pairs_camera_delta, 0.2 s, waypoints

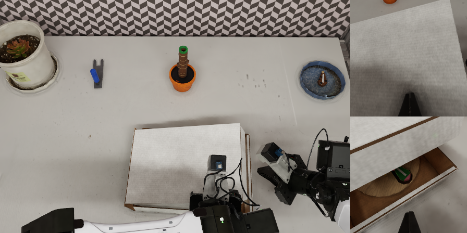R 218 139 803, -60 -6 80, 57 -73 38, 0. L 83 162 729, 3 -29 96, 100 5 -2, 0. Camera 851, 0 -46 -89

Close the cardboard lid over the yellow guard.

R: position x=+0 y=+0 z=+0 | L: position x=+10 y=+3 z=+19 rotation rx=+3.6 ry=-0.9 rz=-0.7
